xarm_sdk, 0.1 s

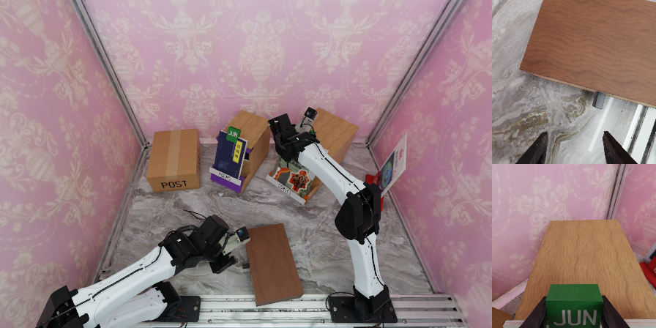R 528 -167 274, 72 -59 -35, -64 -76 -4, 46. L 141 111 103, 22 -46 -86, -90 -44 0, 54. Camera -122 61 885, 63 0 -77, 0 -100 0
right.set_servo_cartesian([528.0, -167.1, 273.7, -173.3, -69.3, -46.4])
right.set_gripper_position(426)
left.set_servo_cartesian([141.5, 110.9, 102.8, 179.9, -30.9, -64.1])
left.set_gripper_position(505)

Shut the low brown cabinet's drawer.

right.set_servo_cartesian([521.0, -162.6, 244.9, -186.1, -64.7, -33.3])
right.set_gripper_position(0)
left.set_servo_cartesian([140.2, 116.8, 98.0, 180.6, -29.5, -64.4])
left.set_gripper_position(513)
